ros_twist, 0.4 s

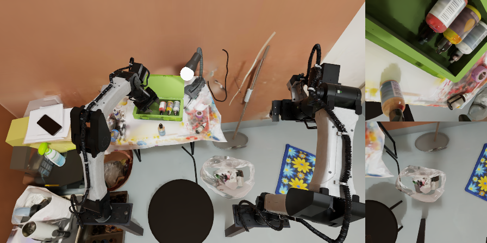R 274 -361 312, 47 -1 -88, -4 -100 -1, 94. L 449 139 140, 19 -36 -91, 60 -70 40, 46. Camera -136 -17 855, 57 2 -82, 2 -100 -2

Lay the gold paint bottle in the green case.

right_twist: {linear: {x: 0.000, y: 0.000, z: 0.000}, angular: {x: 0.00, y: 0.00, z: 0.00}}
right_gripper: {position: 0.094}
left_twist: {linear: {x: -0.038, y: 0.008, z: 0.006}, angular: {x: -0.31, y: 0.49, z: 0.41}}
left_gripper: {position: 0.053}
